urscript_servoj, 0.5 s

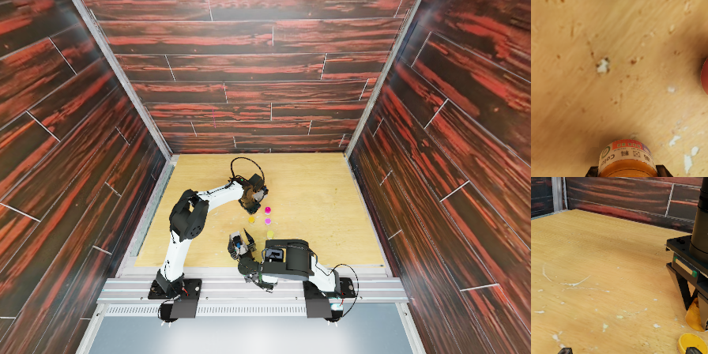R joints 82 123 36 81 60 -2, 198 65 87, 93 37 -6, 38 -92 12, 62. L joints -40 127 97 -51 1 8, 351 12 22, 10 -11 -99, -74 -67 1, 31. Camera -112 -56 884, 62 0 -79, 0 -100 0
servoj([1.4277, 2.1531, 0.6312, 1.4160, 1.0479, -0.0285]) # right
rq_move(81) # right
servoj([-0.6894, 2.2161, 1.6869, -0.8856, 0.0253, 0.1451]) # left
rq_move(167) # left

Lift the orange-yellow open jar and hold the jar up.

servoj([-0.6224, 2.0750, 1.6947, -1.0680, 0.1764, 0.3013]) # left
rq_move(205) # left
